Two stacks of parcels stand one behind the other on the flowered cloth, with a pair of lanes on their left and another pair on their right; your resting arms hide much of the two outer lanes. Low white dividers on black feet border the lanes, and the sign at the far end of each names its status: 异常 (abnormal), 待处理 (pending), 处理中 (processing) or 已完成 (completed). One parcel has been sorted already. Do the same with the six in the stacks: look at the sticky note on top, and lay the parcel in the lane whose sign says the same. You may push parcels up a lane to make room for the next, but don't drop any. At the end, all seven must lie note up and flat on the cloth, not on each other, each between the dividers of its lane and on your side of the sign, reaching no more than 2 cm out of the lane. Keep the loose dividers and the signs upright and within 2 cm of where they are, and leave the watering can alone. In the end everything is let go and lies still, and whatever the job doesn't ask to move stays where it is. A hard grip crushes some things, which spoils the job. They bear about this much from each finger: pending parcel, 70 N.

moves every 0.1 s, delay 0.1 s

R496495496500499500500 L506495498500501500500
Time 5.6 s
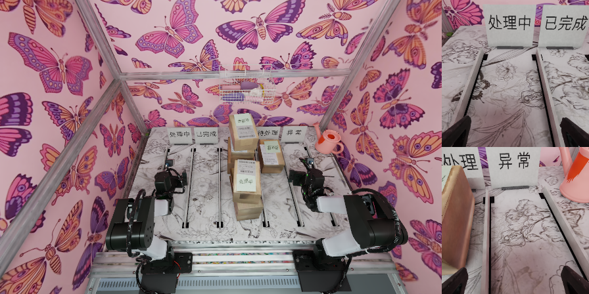C552 R594707370519546587598491484091 L435701367501542591600502498092

R493491492499498500500 L511490495500503500500
R486482485499495501500 L522481491499506500500
R479476481498492502500 L530473488498508499500
R472474477496488502492 L537471483496511499487
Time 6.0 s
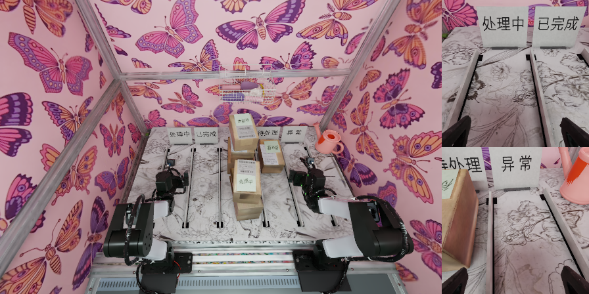C552 R593704368518546587598491485091 L438699366503543590600502495092

R468476474494486503492 L540473481493512499487
R463477470491482503460 L543473477491515499460
R459473469490480503464 L547473473489518499461
R456470467488477503460 L548472469487520499460
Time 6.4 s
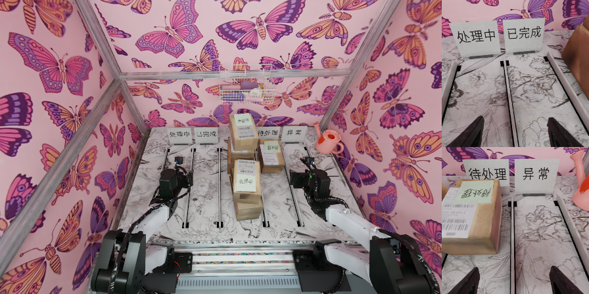C552 R585694361506546588600493496068 L450688362516543589598502481065

R455471464487476503463 L549472467485522499464
R454473461485476502460 L548471465484522499466
R454475459485475502478 L547472463484523500483
R455476459484476501500 L545474461484522500500
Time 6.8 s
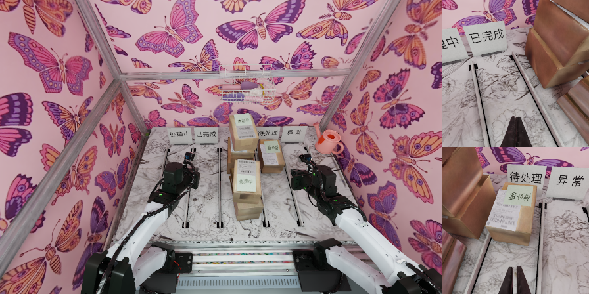C552 R572680353485551584598498518003 L465676355534550579592498461000

R459476460485478501500 L542475462484521501500
R458475460484479501500 L542474461484521501500
R458475460484479501500 L543473461484521502500
R464483466484482501500 L536484466485518502500
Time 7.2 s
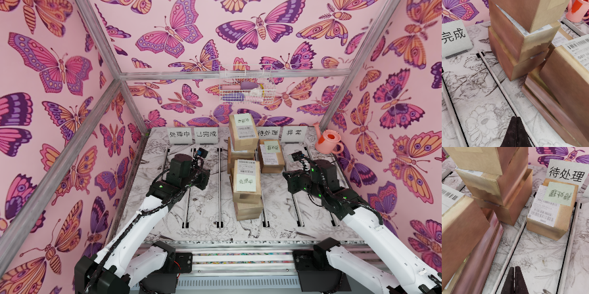C552 R556668341463561570590504544000 L482663346552560561580491441000

R473493473486486500500 L527493472486515502500
R482500479488490500500 L517501479488511502500
R485500483490492500500 L514501483490509501500
R487495487493493501500 L513496486493508500500
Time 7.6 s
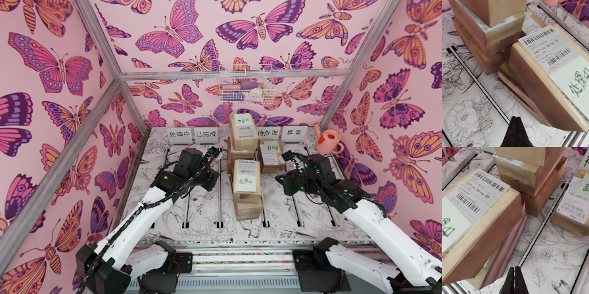C552 R548666334455569556583510555000 L490661340558568545571484432000

R490492491496495502500 L510494490496506499500
R491495493497495502500 L509495493497507499500
R490498494497494502500 L509498494497507499500
R489499495497493503500 L510499495497508499500
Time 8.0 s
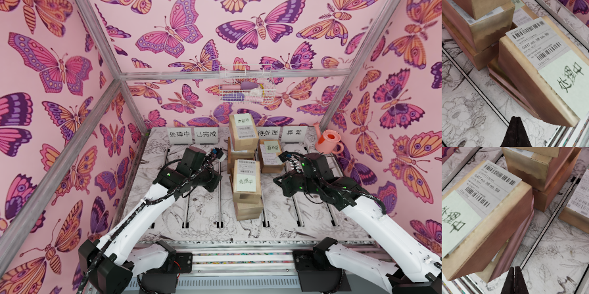C552 R546666332453572550581513558000 L493661338560570538568481429000

R488499496497492503500 L511499495497509499500
R489497496498493503500 L509497495498508498500
R492495497500495502500 L507495496500506498500
R495493498501496502500 L505493496501504498500
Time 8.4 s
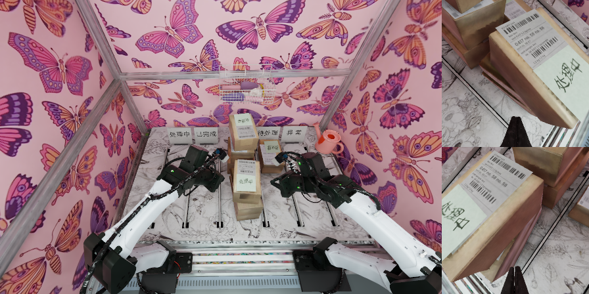C552 R544668331450574545578516561000 L495663337561572532564478427000

R496492499502497502500 L504493497501503498500
R496492499502497501500 L503493497501503498500
R497492499502498501500 L503493497501503498500
R497493500 L503493498
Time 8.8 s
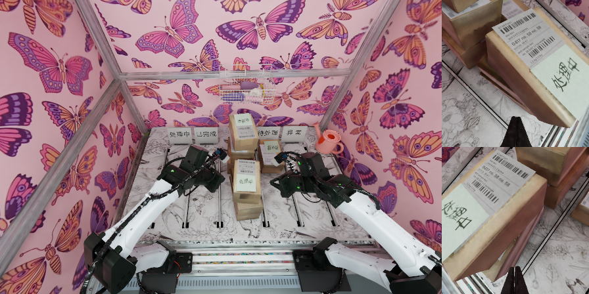C552 R543668331449574544577517562000 L495663337562572531563477426000

R498495499 L502494499
R498498499 L501496499
R499499499
hold
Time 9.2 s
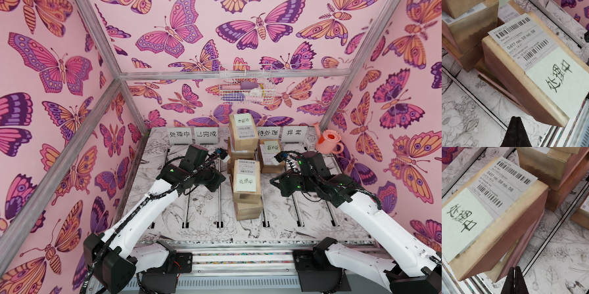C552 R543666331448573545576516563000 L496661337564571531561477425000

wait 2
R499502500 L501502501499498501500
R498503501 L502505502498496502500
R497507503500500501500 L503512506494491503500
R495511505501500501500 L504519511491485505500
R494516507 L505526515488480506500
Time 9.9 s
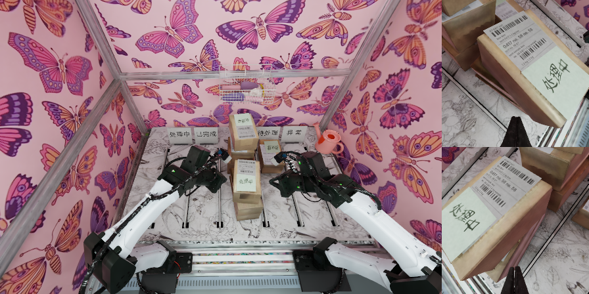C552 R542666331447572544576516563000 L497662336563572530563476426000

R493521508501500501500 L505528517487477507500
R493520508 L504526518487475507500
R493517508502500502500 L503521518488475507500
R494512507502500502500 L500516515491480505500
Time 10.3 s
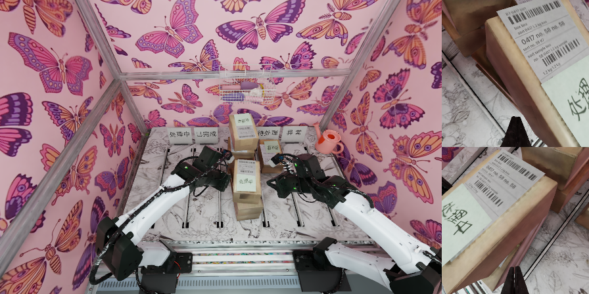C552 R541671332446572544575516564000 L500670339553580529575472441000

R495510507502501502500 L499515512491481506500
R495510506 L498515509491481506500
R495511505501500502500 L500515508491482506500
R495512505 L499515506490482507500
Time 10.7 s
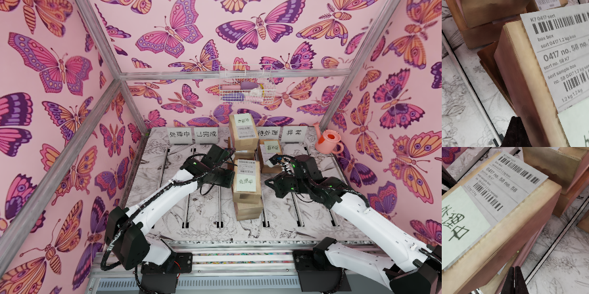C552 R539672333445570545574516565000 L502672341547583529583470454000

R495511504 L499514506490482507500
R495509504501501501500 L499513505491483507500
R495509503 L498512504491484507500
R495509503 L498512502492485507500
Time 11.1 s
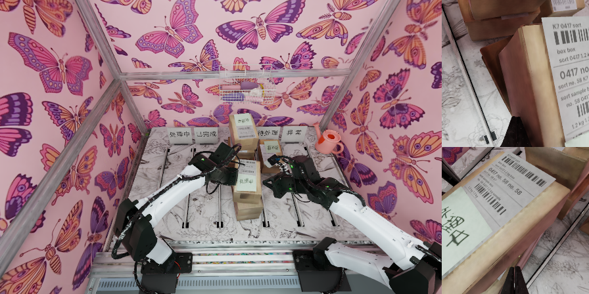C552 R537673334443569546573516567000 L504674342539588528590470469000

R497509504 L497510502494489505500
R500509504 L495510501496492505500
R502509504500503500500 L495510501497494504500
R502509504500503500500 L496509502498496504500
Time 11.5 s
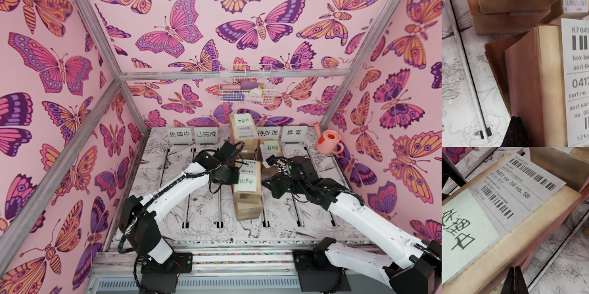C552 R536673333442568545572516568000 L505675342535590526593470477000

R502508504499503500500 L496508502499496504500
R502507504499503500500 L496508503499497504500
R502506503 L496507502499497503500
R502505503 L497504502
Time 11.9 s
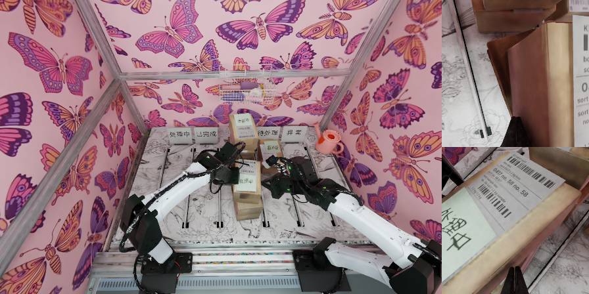C552 R536675334443568546572516567000 L505676342533591526594472480000

R502503502 L498502501
R502501502
hold
hold
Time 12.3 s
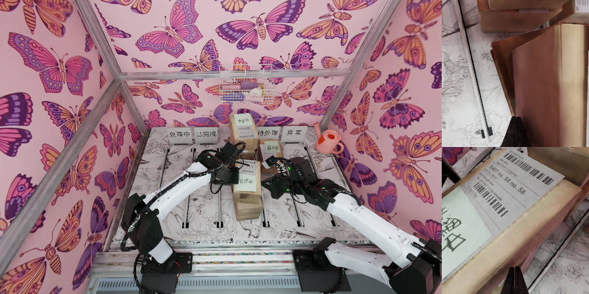C552 R536675334443568546573517566000 L504677343531591526595473482000

R497500500 L502500500
R493500500 L504500500
R490500501 L506500499
R488499500 L508500499
R485492500502498503500 L514497498501502497500
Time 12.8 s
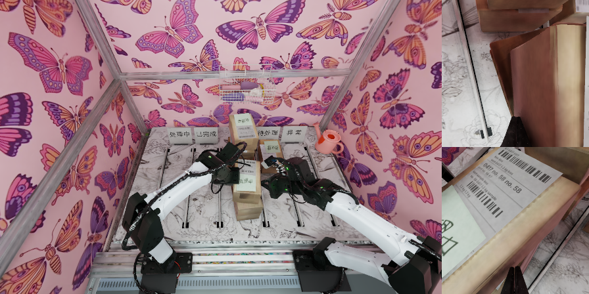C552 R536677335445569546574516565000 L505677343531592526595473482000

R481486499503495506500 L522493498501504493500
R479481497504493508500 L527490497501506489500
R477476496505491510500 L532487497501507486500
R477475496505490511500 L533486497501508485500
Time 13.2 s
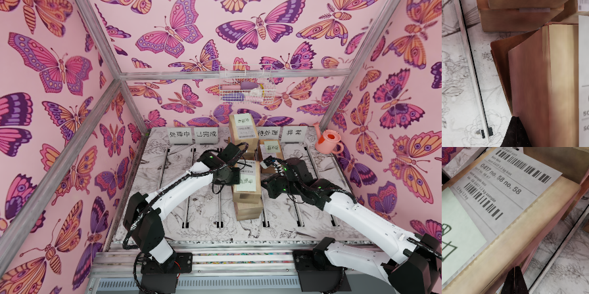C552 R535677335446570547576516564000 L505677343529592527595475482000

R477474495506489511500 L534485497501509484500
R477470494505489511500 L533481495501508485500
R478466493504489510500 L532477494500508485500
R478459493504489511500 L532470494500508485500
R478453493504489511500 L532464495500508485500
R477458493504489510500 L532470495500508485500
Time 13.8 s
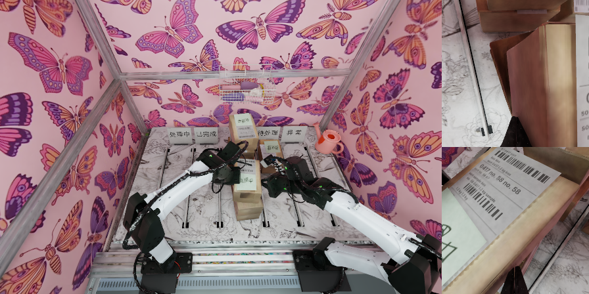C552 R535675335446569547576516564000 L505675342529592526595475482000

R477466492504489510500 L532477495500508486500
R477473492503489510500 L532485495500508486500
R477475492503489510500 L532487495500508486500
R477475492503489510500 L532487495500508486500
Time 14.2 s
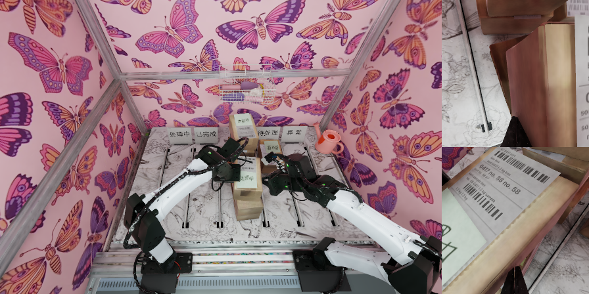C552 R535671335446569548576516564000 L505671343530592526595474482000

R477474492504489510500 L532486495500508486500
R477474492504489510500 L532486495500508486500
R477474492504489510500 L532486495500508486500
R473472493504490510500 L524483494501508485500
R468471494505492510500 L515481494502508485500
R457466493506492511500 L504479491501508486500
R447460492507492512500 L495477489502508486500
R440456493508492514500 L488476489502507486500
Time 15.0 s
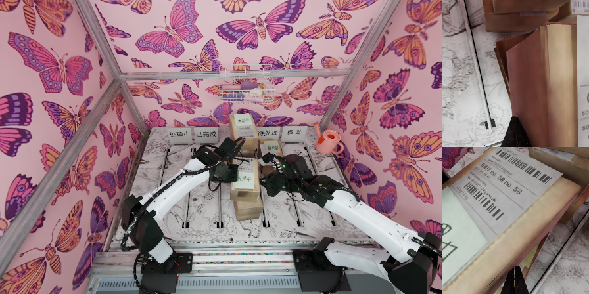C552 R531671334446570547575516564000 L501671342530592525595474482000

R437455494509493515500 L485477489502507486500
R437455494509493516500 L485479490502507487500
R436457496508494516500 L484482491501508487500
R435459497507494516500 L482486491501508487500
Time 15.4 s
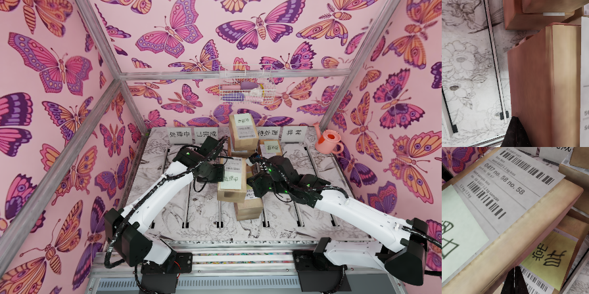C552 R518668333443567547573515566000 L488667340529592526595474484000

R433461497507494516500 L480488492501508487500
R444462496507494515500 L492490491501509488500
R444465499507494515500 L493492494502509488500
R442467502506494515500 L491495497502509487500
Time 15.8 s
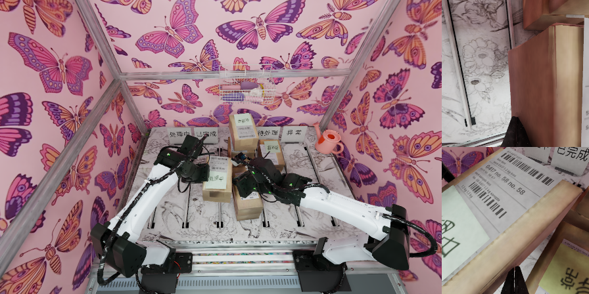C552 R505667333441565548572515567000 L475666339529592527596474487000

R434470504506494515500 L483497499501508487500
R443469501506494515500 L492496498502509488500
R445471502507494515500 L495499501502510488500
R445474503507493514500 L495503505502510487500
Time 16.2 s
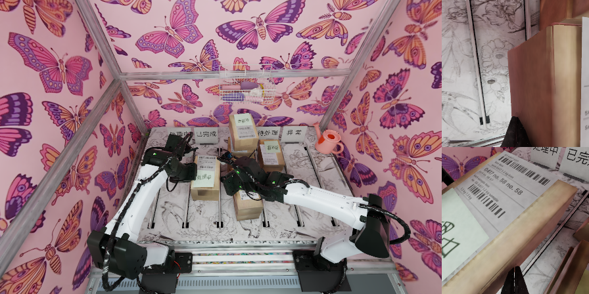C552 R493668335440564549572516568000 L463668341528592527596474489000

R442475506507493515500 L493504507501508487500
R441480508506492514500 L492508511502508488500
R442483510506492513500 L493510514502509488500
R443483509506492513500 L495510515503509487500
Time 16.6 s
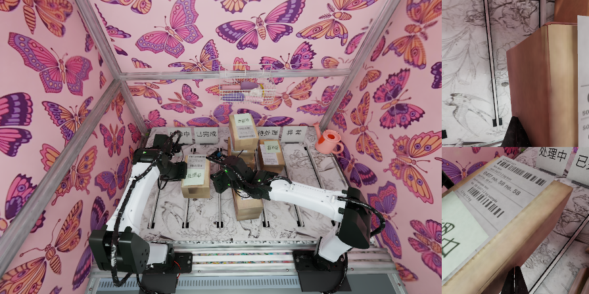C552 R484671339439562549571516568000 L454670344528592527596474491000

R444485511507492513500 L495509518504509487500
R446486513507491513500 L496508521505509487500
R445488515507491512500 L495508523505509487500
R455483510507491512500 L504502518506509487500
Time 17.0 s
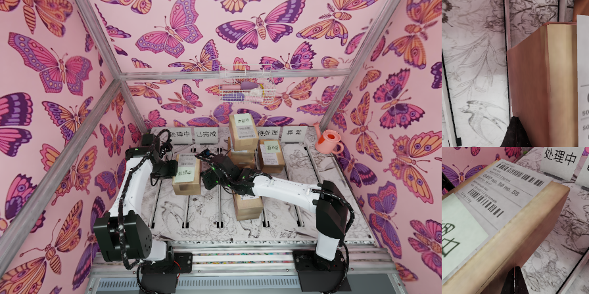C552 R472677347438560550571516569000 L441677350527593526596473493000

R455483510507491512500 L505501520506509487500
R454484511506490513500 L504502522507509487500
R454485510506490512500 L504502521506508488500
R453491510506490512500 L503508522505508488500
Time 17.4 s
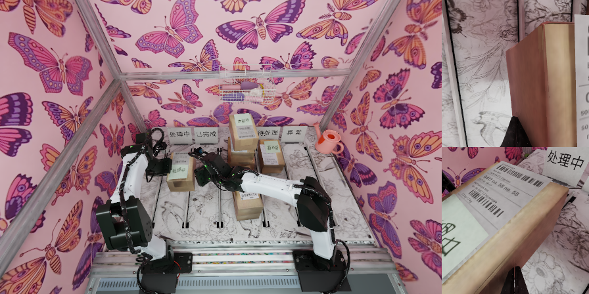C552 R464682353437558551570516569000 L434682356528592527596473493000

R453494509506490512500 L504511522505508488500
R449496512506490512500 L501513526505508487500
R455492507506490512500 L507509520504508487500
R458492505506491511500 L510510519504508487500
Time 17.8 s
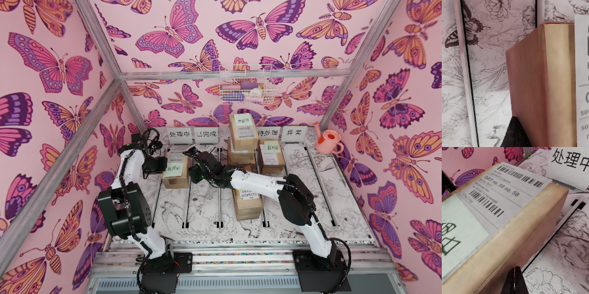C552 R457688359436557551570516570000 L427688362528592526596473493000

R461491503506491511500 L513508516505508487500
R461491503506491511500 L513509517505508487500
R462491501505490511500 L515509514504507487500
R466487497505490511500 L519505512504507487500
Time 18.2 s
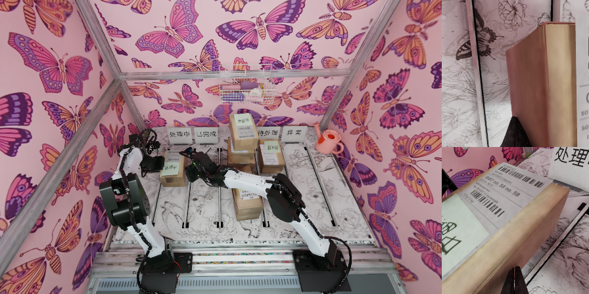C552 R451695364435556552569516570000 L421694368527592527596474493000

R468484495505490511500 L521502509504507487500
R470482492505490511500 L523500507504507486500
R471482491505490510500 L523501505504507486500
R471482491505490510500 L524501504503507486500
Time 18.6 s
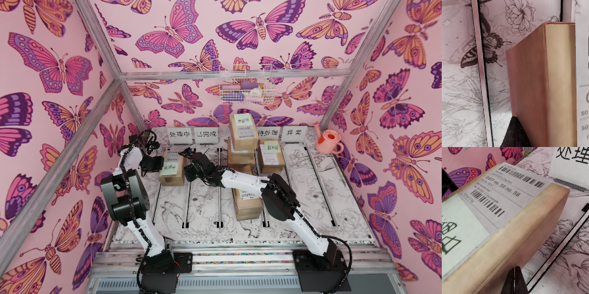C552 R449700367435555552569517570000 L418699371527592527596474492000

R471482491505491510500 L525501503503507486500
R472483491505491510500 L525501503503506486500
R472482491505491510500 L525501503503506486500
R473480490505491510500 L527499502502506486500
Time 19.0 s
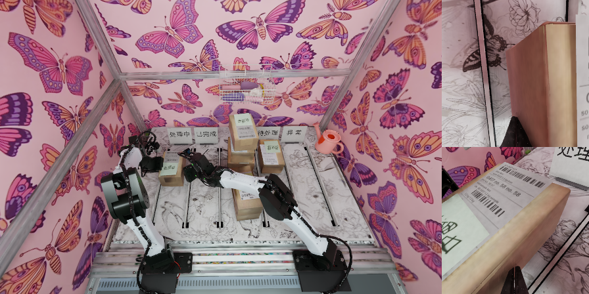C552 R448702368434555552569516570000 L417701372528592527596474491000

R474478489505491510500 L528497500502506486500
R475477488505491510500 L529496499502506486500
R475476487505490510500 L529494499502506486500
R475475487505490510500 L529494498502506486500
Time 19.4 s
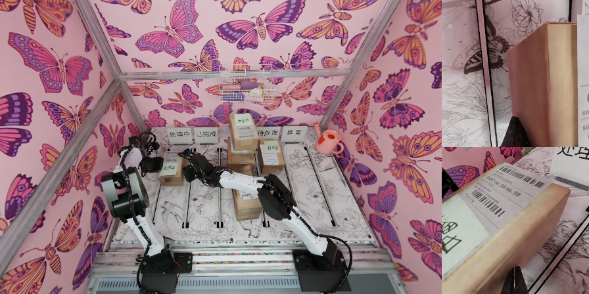C552 R447703369434555552569516570000 L417702373527592528596474491000

R475476487505490510500 L529494498502506486500
R476476487504491509500 L528494499502506486500
R476476486504491509500 L529494498502506486500
R477476486504491509500 L529494498501506486500
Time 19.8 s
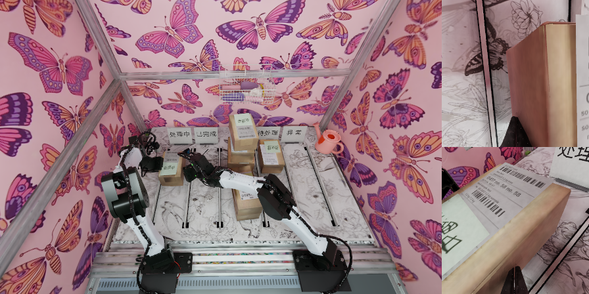C552 R447703369434554552569516571000 L417702373527592528596474491000

R477476486504491509500 L529494498501506486500
R477476486503491509500 L529494497501506486500
R477483486503492509500 L530502497501506485500
R478490487503492509500 L530510496500506485500
R478497488503493508500 L530515496500506484500
R479500487503493508500 L530517496500506484500
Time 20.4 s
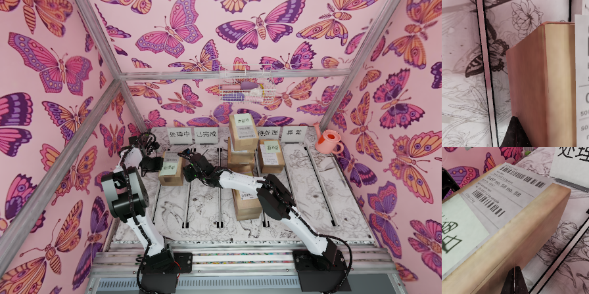C552 R447704370434554552569516571000 L416703373528592529596474490000

R479499487503493508500 L531515496500506485500
R480493487503493508500 L531508495501506485500
R480491487503493508500 L531506495501506485500
R480492486503493508500 L531505495500506485500
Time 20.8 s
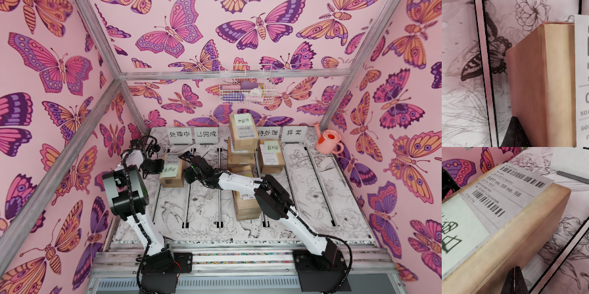C552 R447708370434555552569516571000 L416708374528592528596473490000

R481493486502493508500 L531506494500506485500
R481495486502493508500 L531508493499506485500
R481496485502493507500 L531508493499505485500
R481494485502493507500 L531506493499505485500
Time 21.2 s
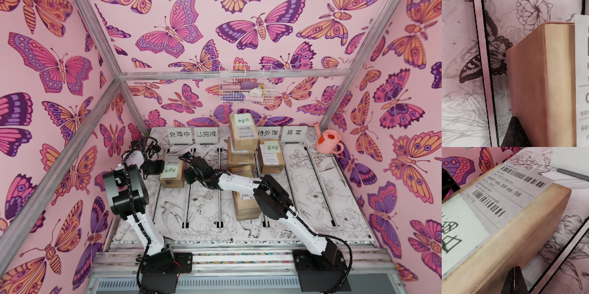C552 R447710370434555552569516570000 L416710374529592528596473490000

R481492485502493507500 L531504493500505485500
R481489486502493508500 L531501493500505485500
R481488486502493508500 L531500493500505485500
R481487486502493508500 L531499493500505486500
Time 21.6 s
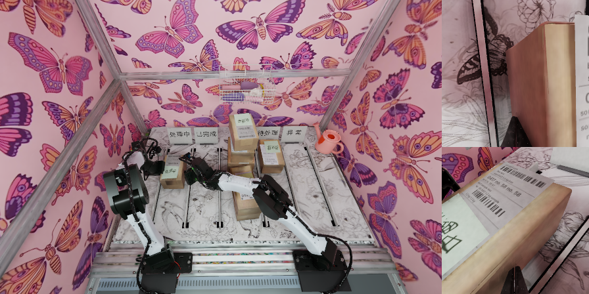C552 R447712370435555552569516570000 L416711374529591528596473490000

R481487486502493508500 L531499493499505486500
R481487485502493508500 L531499493499505486500
R481487486502493508500 L530499493499505486500
R481487486502493508500 L530499493499505486500
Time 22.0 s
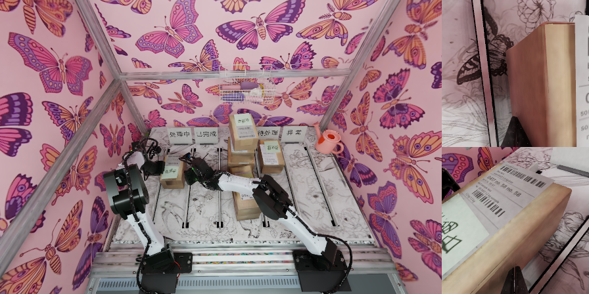C552 R447712370435555552569516570000 L416711374529591529596473490000

R488485490502495506500 L521497496500504489500
R495484494502497505500 L511496499501503492500
R504483499502499503500 L501496500501501496500
R512482504501501501500 L491495503502500499500
R515473501 L489489501503500500500
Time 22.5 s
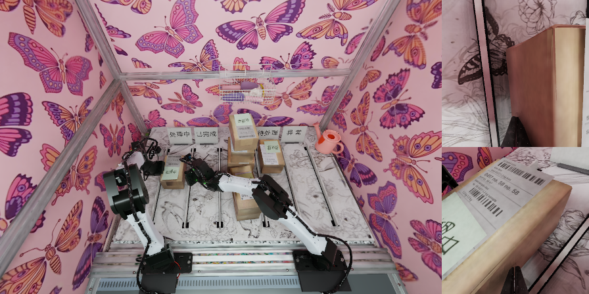C552 R447713370434554552569516571000 L416712374529591528596473489000

R517465499 L488484499503500500500
R520454493501500501500 L489475493503502500500
R523447488500500500500 L490465489504503499500
R534442482499500498500 L493454483506505499500
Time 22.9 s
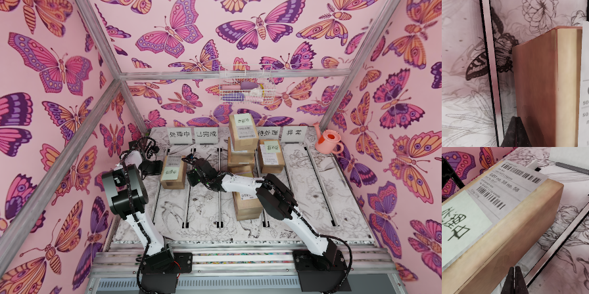C552 R451709367434555551569516571000 L414709373529592527596473489000

R544442477497501495500 L495445478508506498500
R549452478496501493500 L501451477507507498500
R548461481496501492500 L506460478506507497500
R547473483496501491500 L511470478505507496500
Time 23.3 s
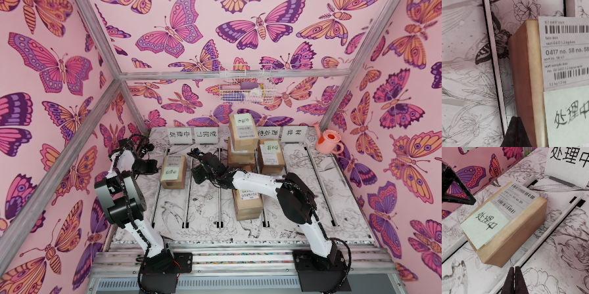C552 R459693361434556550568517571000 L412698368530591530595474485000

R536490488496501491500 L510479484504505497500
R539493489496501491500 L512481483504505497500
R542491489496501491500 L515483482505505497500
R549486486495501491500 L518482480505506496500
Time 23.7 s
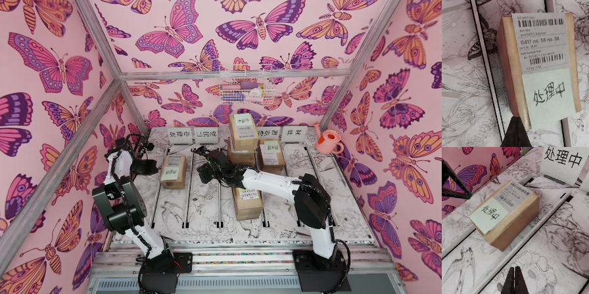C552 R469685356437560549569515571000 L415691363533589531594473478000

R552478486496501493500 L522481481506506496500
R553477486497501493500 L525482483507507497500
R554483485497500492500 L529484482507507496500
R542492488497500493500 L523488487505506497500
